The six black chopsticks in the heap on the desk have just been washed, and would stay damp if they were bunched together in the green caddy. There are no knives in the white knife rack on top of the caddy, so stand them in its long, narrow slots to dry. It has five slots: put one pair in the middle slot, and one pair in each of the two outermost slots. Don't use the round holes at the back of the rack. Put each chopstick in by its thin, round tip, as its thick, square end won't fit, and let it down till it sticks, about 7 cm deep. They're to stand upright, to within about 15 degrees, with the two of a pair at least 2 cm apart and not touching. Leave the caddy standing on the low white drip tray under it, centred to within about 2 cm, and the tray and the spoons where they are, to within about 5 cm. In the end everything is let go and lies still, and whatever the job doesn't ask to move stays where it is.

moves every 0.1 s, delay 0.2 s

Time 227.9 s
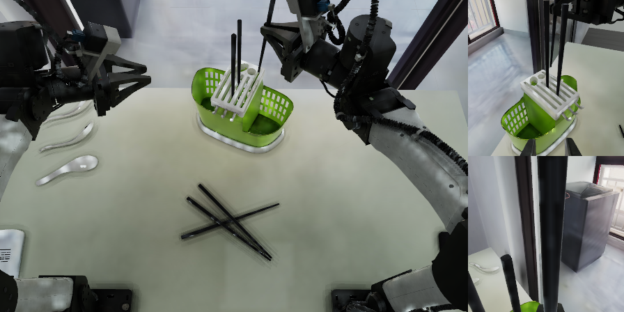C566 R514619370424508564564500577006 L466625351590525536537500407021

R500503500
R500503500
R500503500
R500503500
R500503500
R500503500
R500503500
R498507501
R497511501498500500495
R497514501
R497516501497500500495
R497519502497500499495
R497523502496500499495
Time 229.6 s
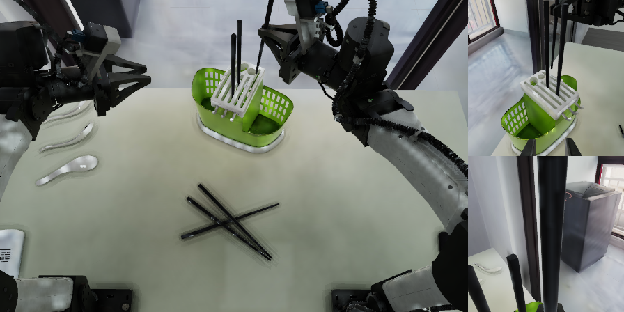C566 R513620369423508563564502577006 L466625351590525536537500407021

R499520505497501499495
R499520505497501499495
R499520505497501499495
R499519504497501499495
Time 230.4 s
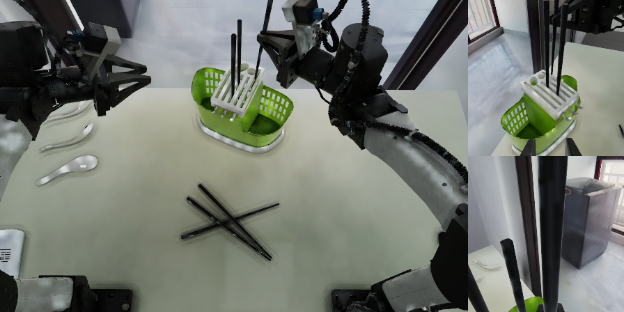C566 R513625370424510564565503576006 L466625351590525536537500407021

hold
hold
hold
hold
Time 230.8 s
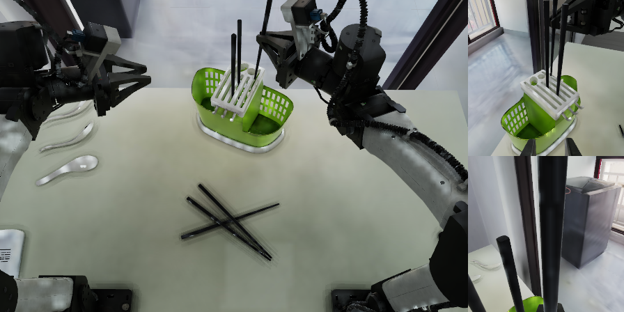C566 R513625370424510564565503576006 L466625351590525536537500407021

R500504500
R500507500
R500510500
R500510501
R500509501
R500511501
R500509500
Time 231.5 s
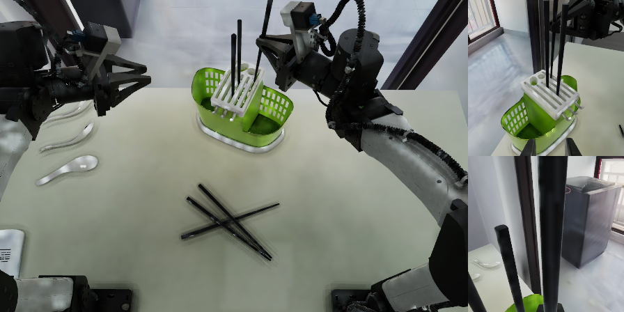C566 R513628370424510564565503576006 L466625351590525536537500407021

R500508500
R500507500
R501504500
R501502501
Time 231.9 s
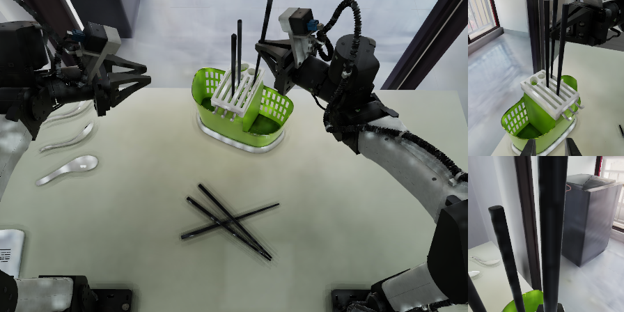C566 R513631370424510564564503576006 L466625351590525536537500407021

hold
hold
R499508502499500498495 L503506497494495500507
R497516503498500496495 L506513494488489500507
R496524503498500496495 L507518493483484501500
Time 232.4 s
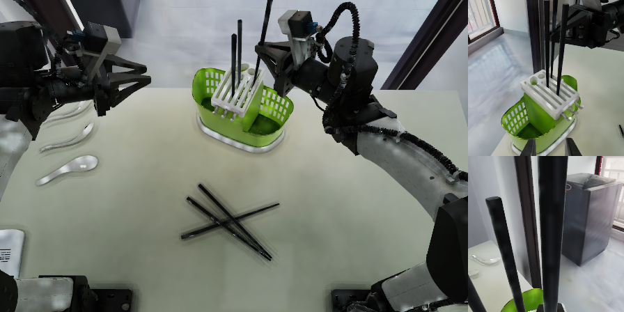C566 R512632370424510564564503576006 L466626351590526536537499407024

R496529502498500496495 L509517494483482501500
R498529500500499496495 L507516498483479502500
R499525500502500497495 L505519499482478502500
R501519500503500498495 L504520500483477502500
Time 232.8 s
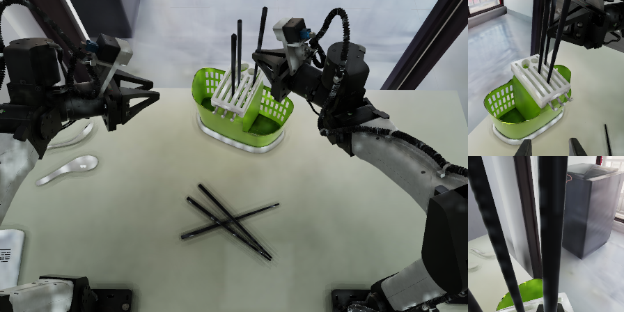C566 R511641371424516563565506576006 L469633345584535541549481415027

R501516500504500498495 L503522500482476501500
R501518500 L503523499482476501500
R501521500 L503522499482476501500
R501521500498500496495 L502523498482475502500
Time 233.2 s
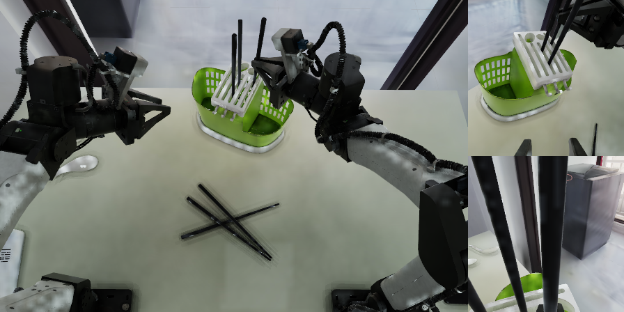C566 R511643370424512564564504576006 L472640342575546547563467430027

R501521501497500496495 L502525496481475502500
R501516501497500496495 L501527494481475502500
R501512501496500496495 L500528493481475502500
R501510501496500495516 L500528493481474502500
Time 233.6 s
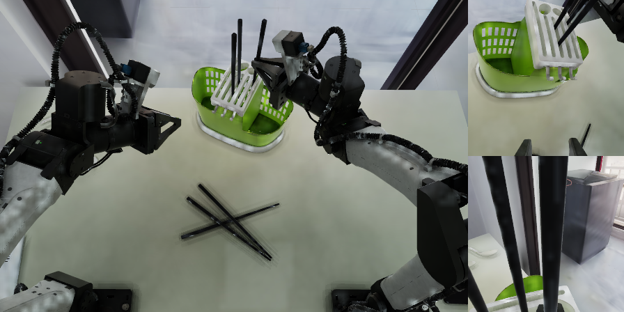C566 R511643370424510564564503576006 L476648339565557550575457450027

R501508501496500495516 L500527492481474502500
R504507498496500495513 L500528492481474502500
R507502496498500496500 L500532491480474503500
R517497488500500497500 L501536491479474504500
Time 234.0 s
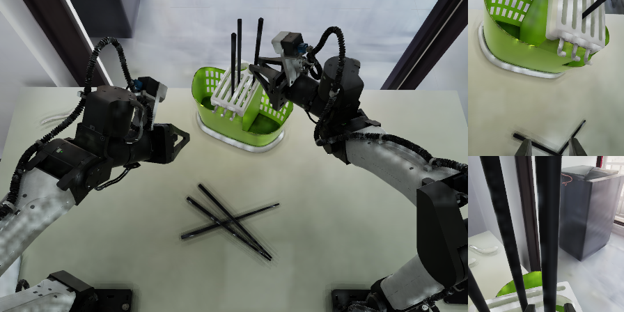C566 R512645370424513564564504576021 L478655334555567549583450475027

R527494480 L501538490479474504500
R532485469500501496500 L501534491481476504500
R534472465501502495500 L500529492484477504500
R528468465501502495500 L500524494487480504500
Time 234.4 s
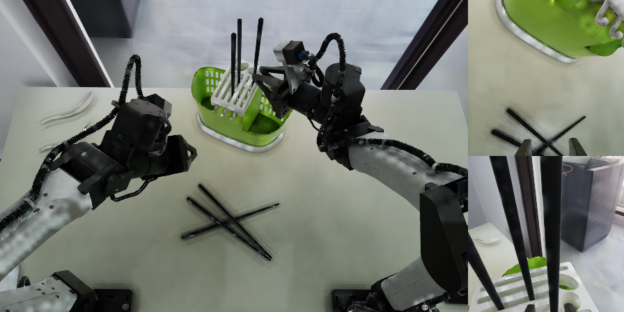C566 R516649366425517564566506575021 L481665329544579543586450503027

R525472463500503494500 L501523494488481504500
R525482464497504493500 L502522494488481504500
R524489466495505493500 L502520494488483504500
R525488465495506493500 L503519493488483504500
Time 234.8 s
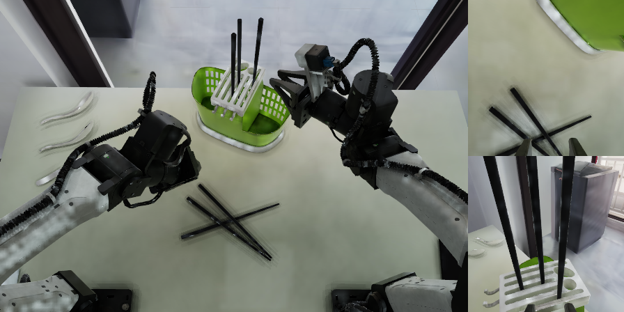C566 R522637355427517566567503574021 L482672324536586536585454524027

R525487463496507493500 L504517493489482503500
R523489464496507493500 L505514495490483503500
R523489462496507493500 L506514495490483503500
R524492462496507493500 L507515494490483504500
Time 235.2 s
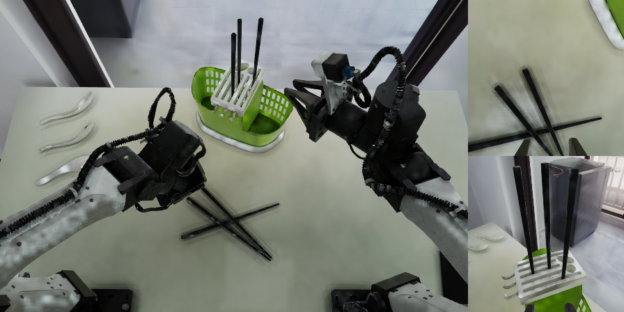C566 R528629345431519570572502570021 L483680319530591527582461542027

R522494462496506493500 L507515493490484504500
R516497472497504494500 L507516491489484504500
R510502484497503495500 L507516491489484504500
R506505492497501496500 L508515490489485503500
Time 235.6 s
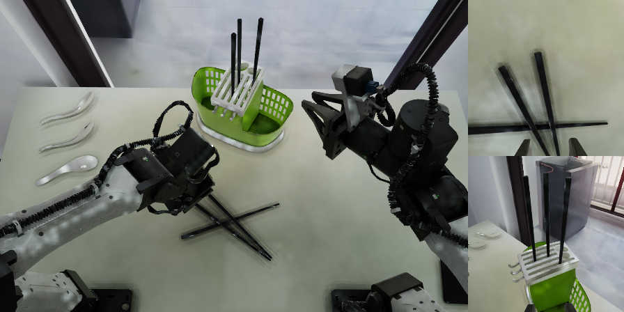C566 R534625335436522574576501565021 L485685316525595520576468557027

R504502494499501496500 L506510494492489503500
R503499494 L506507494493490502500
R503498494 L506506495494492502500
R503495494 L506507494494493502500
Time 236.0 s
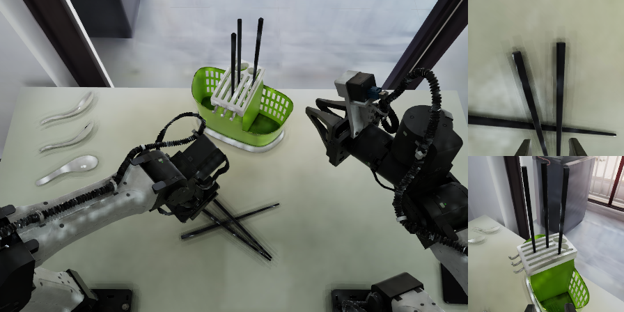C566 R534628334438526574577502564021 L486689313521597515569474568027

R502493495 L506508493494494503500
R501492497 L505507494494494503500
R500493499 L506507494494494503500
R500494500 L505507494494494503500
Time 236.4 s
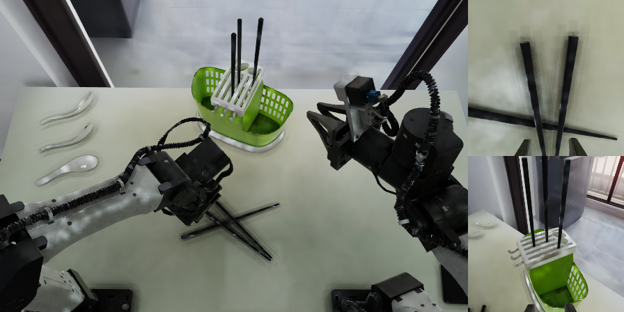C566 R535628333439528574577500564021 L487691311520597511565478573027

R500494500 L504505495495496503500
R500495500 L503504497496497503500
R499497500 L502502499497499502500
L502502499498499502500
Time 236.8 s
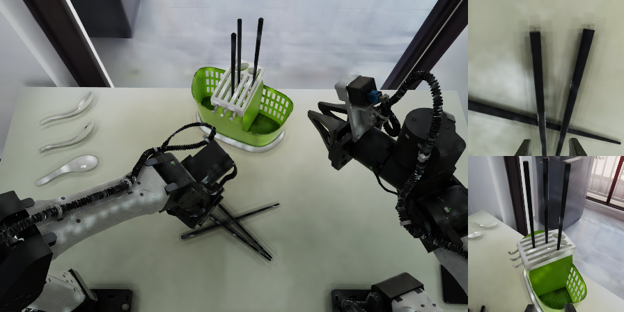C566 R535627333439527574577499564021 L488693309519598509561481577027

L501501499498500503500
L501502500499500503500
hold
hold
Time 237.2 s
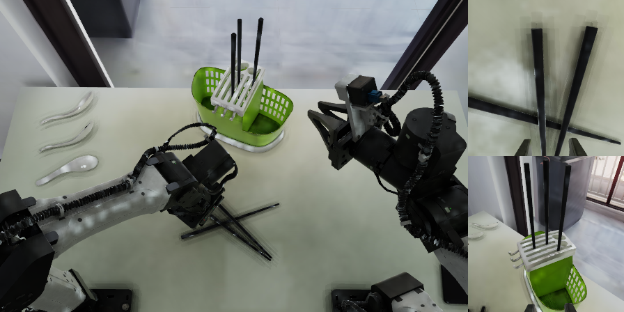C566 R535627333439527574577499564021 L489693309519598507561482577027

hold
hold
hold
hold
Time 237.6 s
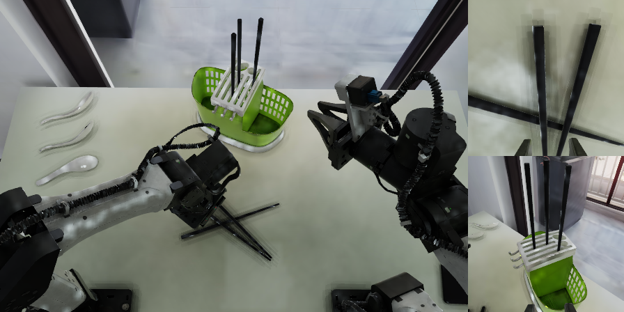C566 R535627333438527574577499564021 L489693309518598506561484577027

hold
L499510501498499503500
L498517501496499505500
L498522501495499506500
L497516501497500505500
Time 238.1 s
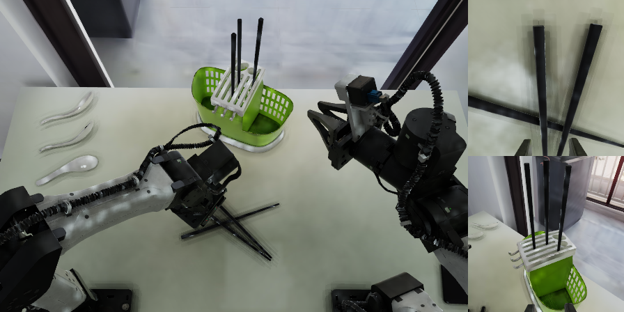C566 R535627333439527574577499564021 L489695309516599504561487578027

L498512501498500504500
L499509502498500503500
L498510502498500503500
L497511501498500503500
